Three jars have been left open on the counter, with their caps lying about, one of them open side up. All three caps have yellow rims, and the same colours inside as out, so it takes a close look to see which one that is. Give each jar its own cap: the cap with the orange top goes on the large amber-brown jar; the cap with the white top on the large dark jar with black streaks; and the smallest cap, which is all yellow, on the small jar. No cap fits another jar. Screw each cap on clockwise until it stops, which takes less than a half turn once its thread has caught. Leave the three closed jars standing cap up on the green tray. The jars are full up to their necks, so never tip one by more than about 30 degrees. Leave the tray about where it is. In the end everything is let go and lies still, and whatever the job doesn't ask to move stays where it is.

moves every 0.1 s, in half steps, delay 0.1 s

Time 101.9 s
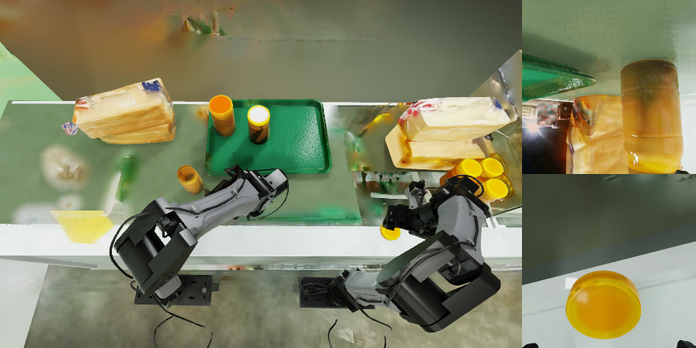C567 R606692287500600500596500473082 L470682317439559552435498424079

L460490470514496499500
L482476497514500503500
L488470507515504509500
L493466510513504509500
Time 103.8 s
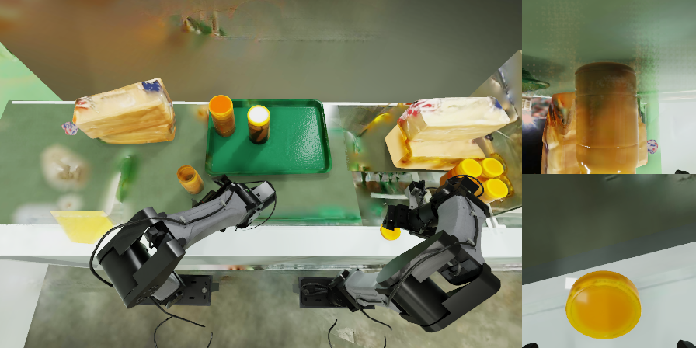C567 R606692287500600500596500473082 L463683312436556553436500423079

L496488498
L496488498
L496488498
L496488498
L496490498
L498492500
L498494500
L500494500
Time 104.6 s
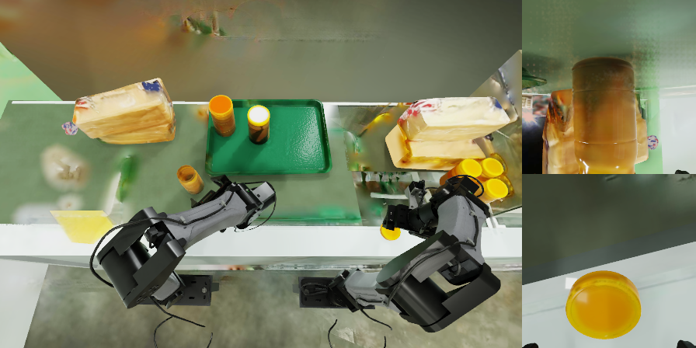C567 R606692287500600500596500473082 L462682312435554553436498423079

L500496500
R500516502500500498500 L487504517
R500534506502498496500 L472512532
R498544504 L462520544
R500542504500500498500 L465522548
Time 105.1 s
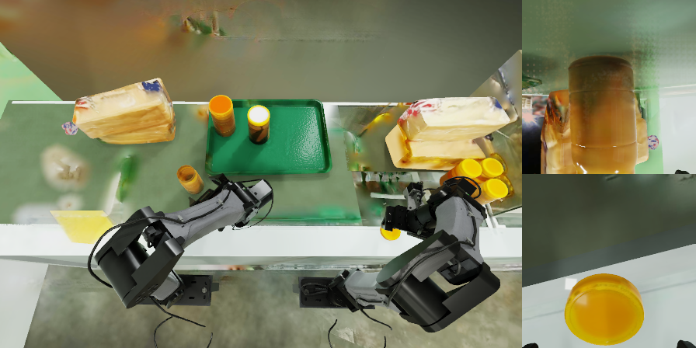C567 R606693287500600500596500473082 L461682313435554553436497423079

R504534506 L481518545504506496500
R504532506 L488514541506506494500
R500532502 L490512537506506494500
R498532500 L490510533506504496500
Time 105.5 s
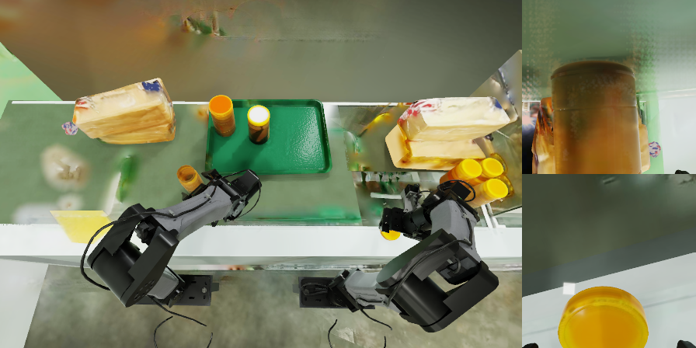C567 R606697287502600501596499473082 L454686318434554551437496423079

R498530500494498504500 L494508528506504496500
R496528500494498504500 L493508526506504496500
R496528498494498504500 L493508524506502496500
R494526496494500504500 L491506523506502496500
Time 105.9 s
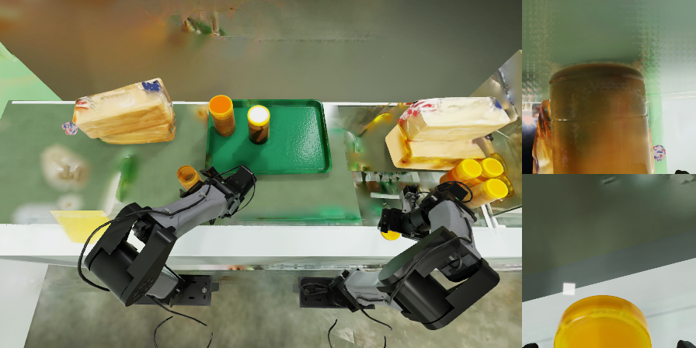C567 R606700287502600501596499473082 L452687321434554552436496424079

R496520496494500504500 L497504520506502496500
R498514496494500504500 L499502516506502496500
R498512498496500504500 L503502514506500494500
R496512498496498504500 L501502512506500494500
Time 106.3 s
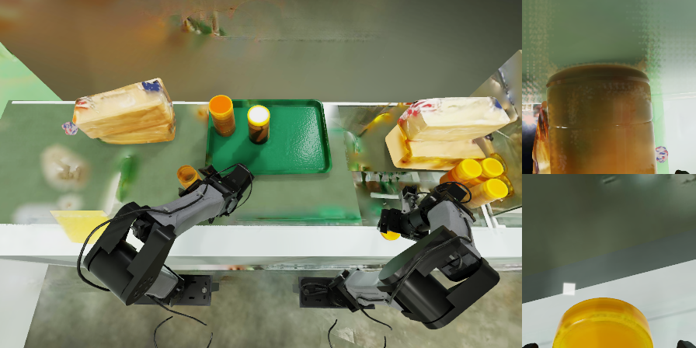C567 R606700287502600501596499473082 L451688322434554553435495424079

R496512500496498504500 L501502510506500494500
R496512500496498504500 L501502510506500494500
R496512500496498504500 L503502510506500494500
R496512498496498504500 L503500510506500496500
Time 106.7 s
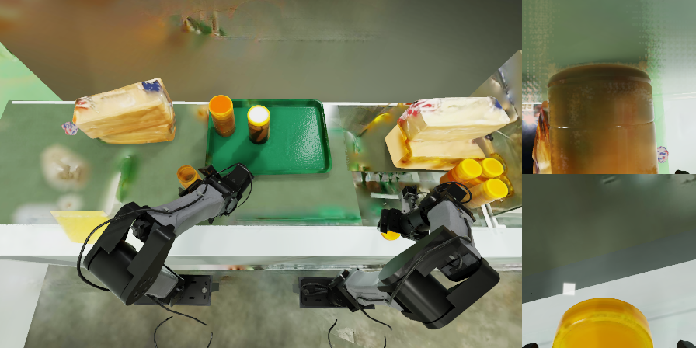C567 R606700287501600501596499473082 L451688322435554553435496424079

R496512500496498504500 L501500510506500496500
R496512500 L501500510506500496500
R496512500 L501500510506500494500
R496510500 L503500510506500494500
R498510500 L503500510506500494500
R498510500 L501502510506500496500
R498510500 L501502510506500496500
R498510500 L501502510506500496500
R496510500 L501502510506500496500
R498508500 L501502510506500496500
L500500508504500496500
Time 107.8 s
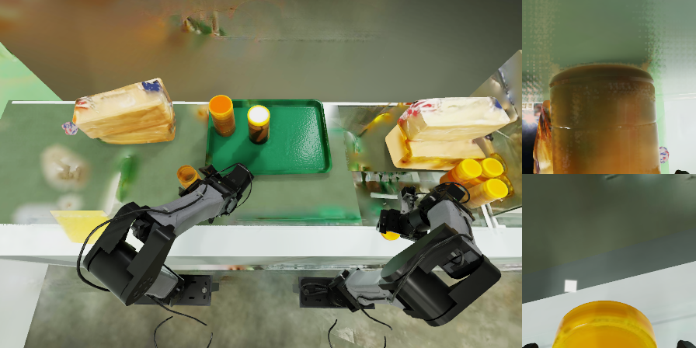C567 R606702287500600500596500473082 L451688323435554553435497424079

L500500508
L500500506
L500500506
L500500506
L500500506
L500500506
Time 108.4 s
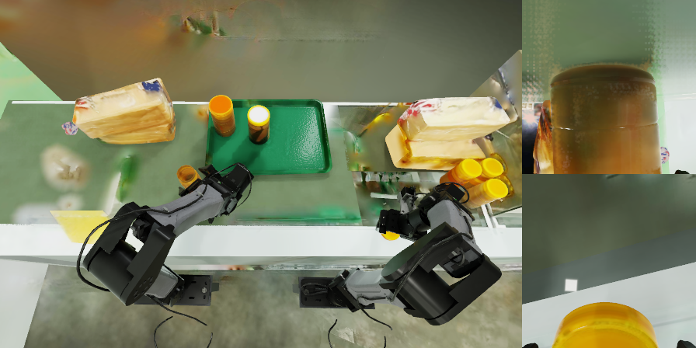C567 R606702287500600500596500473082 L451688323435554553435497424079

L502500506
L502500506
L502500504
hold
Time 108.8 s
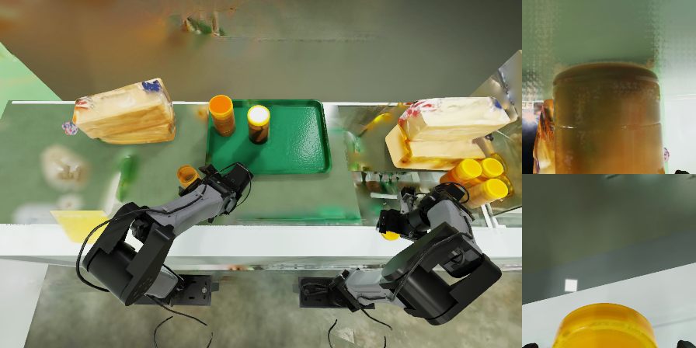C567 R606702287500600500596500473082 L451688323435554554435498424079

hold
R500500500500500500460 L502502502502500498460
R500498500500500500460 L502502502502500498460
R500500500500500500460 L502502502502500498460
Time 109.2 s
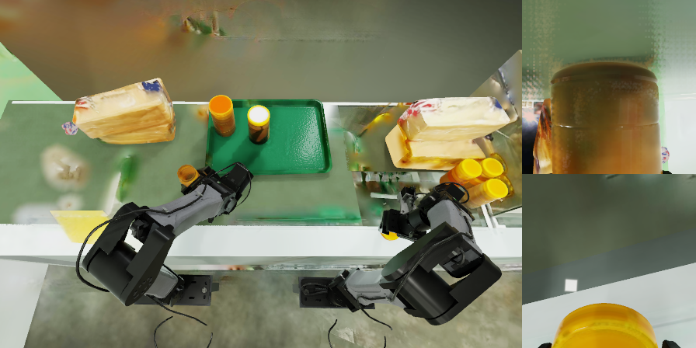C567 R606702287500600500596500473064 L451688323435554554435498424060

R502500500498500500460 L502502502500500498460
R500500500498500500460 L502502502500500498460
R502498500500500500460 L502502502500500498460
R500482504500496498490 L500484504504498500490
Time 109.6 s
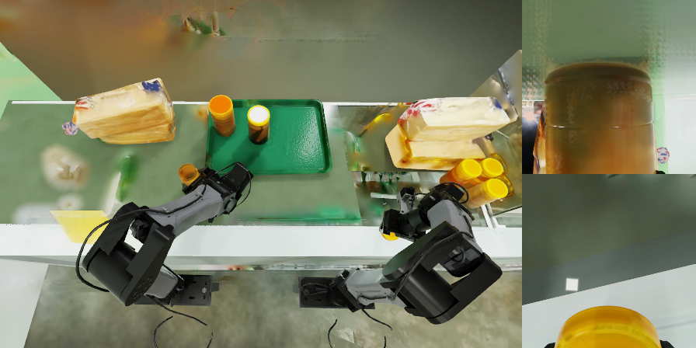C567 R605702287499600499596501473058 L451688323435554554435498424053

R496466506500494498490 L498466508508498502490
R473444520496474500490 L504450498508496502490
R450424531494456502490 L509434489508494502490
R418414539490434505490 L533432476508498502490
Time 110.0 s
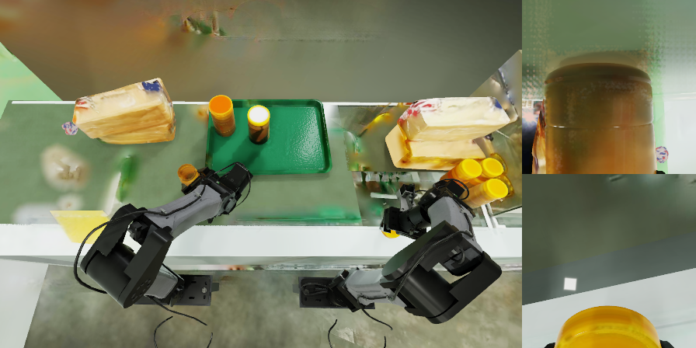C567 R604700290499600499598501478058 L451686323435554553436498424053

R400410534488422505490 L552436465508500502490
R385414526488414507490 L566452454506506504490
R383418519488410507490 L567462450506506506490
R381424515488410507490 L567472450504508506490
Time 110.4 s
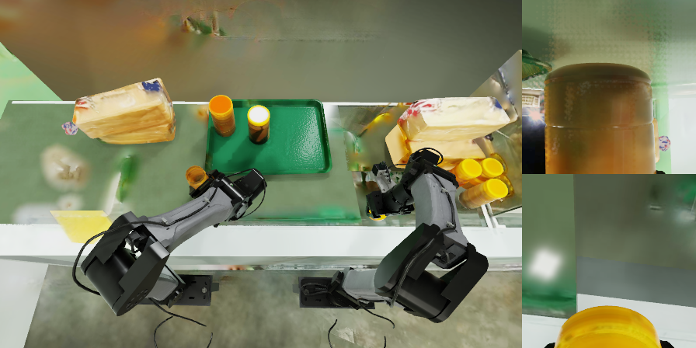C567 R589689300498600497598502519058 L460680318439554557432501426053

R379426515490410509490 L569480452502508508490
R375430513492410508490 L569484452502508508490
R372436511495410510490 L571486452502508508490
R370444505493408510490 L567494448500506508490
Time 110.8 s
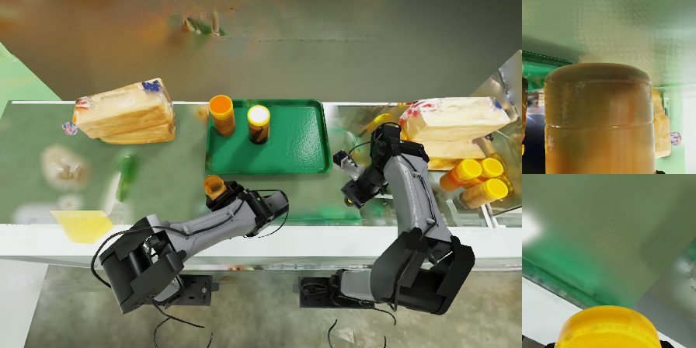C567 R570679308499600496577504563058 L474679310444554563426502433053

R370448501492408508490 L563502446498504508490
R370452497494408506490 L547518451499498510490
R370454495496410506490 L536528456497494512490
R371452491498410504490 L516528469499492512490
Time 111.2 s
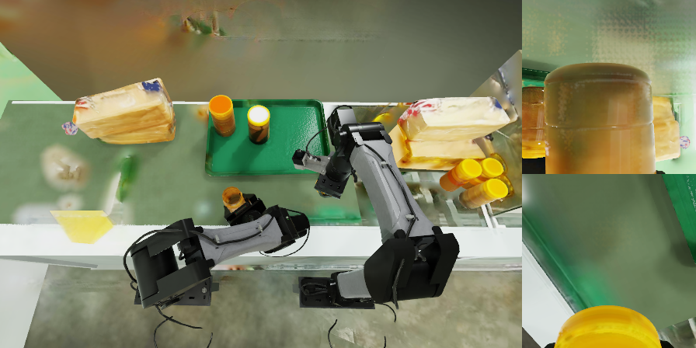C567 R548672313498600498538503592058 L486682303448556565423502436053

R373454491500410504490 L505522480499492512490
R375458485504410502490 L495512488499494510490
R375462479504410502490 L494508492499496510490
R378474471504408500490 L496502494501498510490
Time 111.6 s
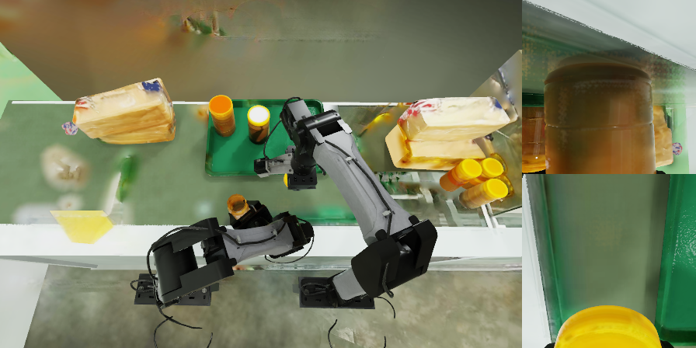C567 R525665315496600502491497600058 L488687300446556562425501434053

R378484469504408498490 L496504494501498510490
R388504460500408494490 L496504494501498510490
R393518456497410490490 L496504494501498510490
R415528455495422486490 L496504494499498510490
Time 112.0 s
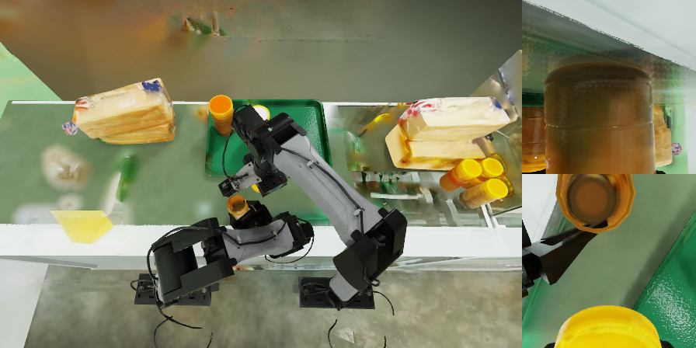C567 R505663312493600504451493587058 L488687300446556562425502433053

R432530458495432486490 L496504494499498510490
R462520470497452488490 L496504494499500510490
R483508481499466490490 L496504494499500510490
R500498492502480492490 L496504494499498510490
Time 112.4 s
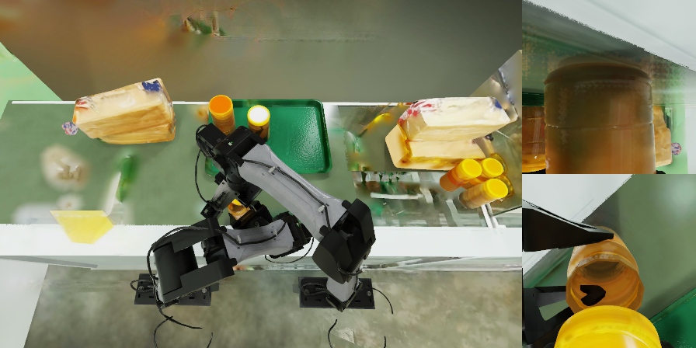C567 R490669305497600499423498564058 L488687300445556562426502433053

R506494498504488492490 L496504494499498510490
R508494498502494492490 L496504494499500510490
R510494497502494492490 L496504494499500510490
R510494497502496492490 L496504494499498510490
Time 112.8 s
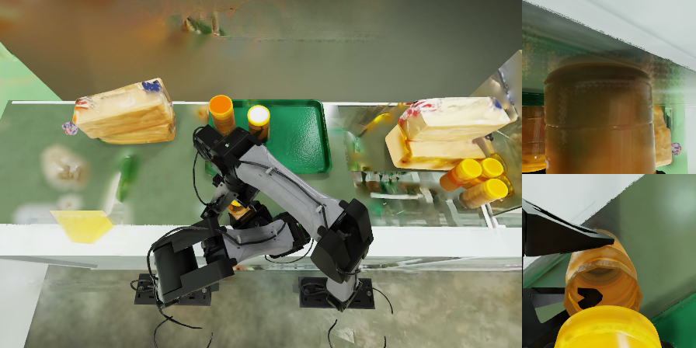C567 R489670304497600499419498559058 L488687300445556562426502433053

R510496495502496492490 L496504494499498510490
R510496495502496492490 L496504494499498510490
R510496495502496492490 L496504494499500510490
R510496495502496492490 L496504494499500510490
R510496495502496492490 L496502494499498510490
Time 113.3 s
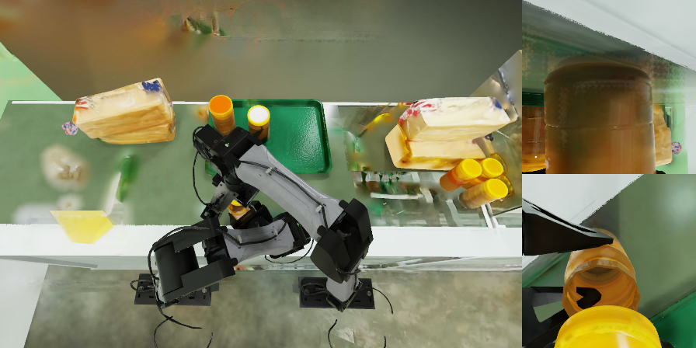C567 R489670304497600499419498559058 L488688300445555563425501433053

R510496495502496492490 L496502494498498508490
R510496495500496494490 L496502494498498508490
R510496495 L496502494498498508490
R508500496 L496502494498498508490
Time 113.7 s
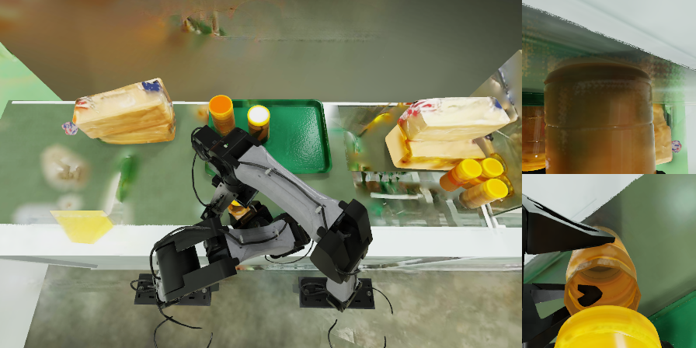C567 R489669304499600500418499557058 L488688300445555563425501433053

R508500496 L496502494498498508490
R506500498 L496502494498500506490
R506500498 L496502494498500506490
R506500498 L496502494498500508490
R506500498 L496502494498500508490
R506500498 L496502494498500506490
R506500498 L496502494498500506490
R506498498 L496502494498500508490
R506500498 L496502494498500508490
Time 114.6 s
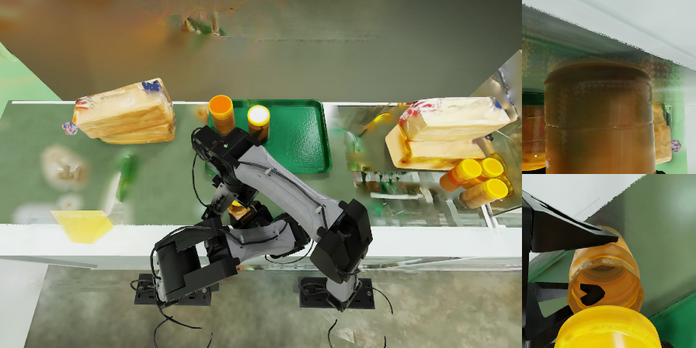C567 R490669304499600500418499557058 L488688300445555563426501433053

R504500498 L496502494498500506490
L496502494496500508490
L496502494498500508490
R496512492502504498490 L496502494498500508490
R487524487504504498490 L496502494498500508490
R489522489502504498490 L496502494498500506490
R489526491502506500490 L496502494498500506490
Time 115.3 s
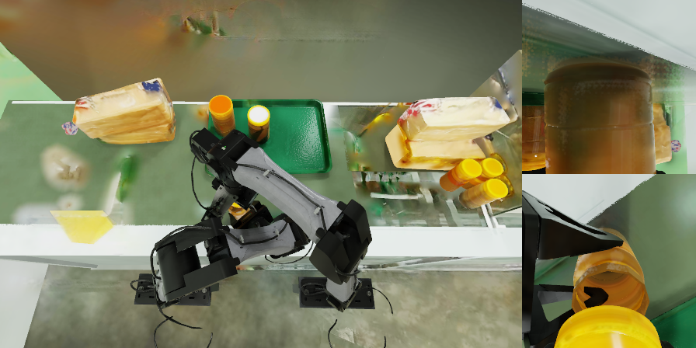C567 R490670302501600500417501556058 L488688300444555563426501433053

R490526499504508502490 L496502494496498506490
R492530500504508502490 L496502494496498506490
R492528502504508504490 L496502494496498506490
R490526505504508506490 L496502494496498506490
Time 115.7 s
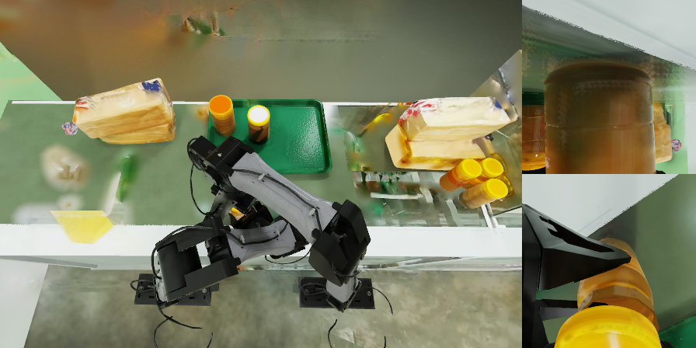C567 R489673301503600499417503556058 L488688300444554563425501433053

R490524507504508506490 L496502494498498506490
R494518504504506504490 L496502494
R500520502502506502490 L494502494
R500522504502508502490 L494502494
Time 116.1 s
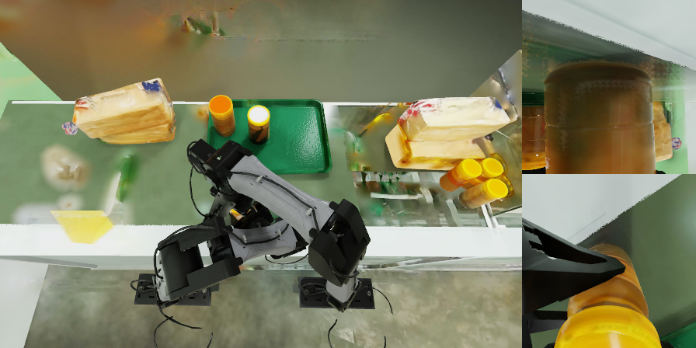C567 R488676301502600500417502555058 L488688300444554563425500433053

R500518504502508502490 L494502494
R502516504502508502490 L494502494
R504520502502506500490 L494502494
R504520502502506502490 L494502494
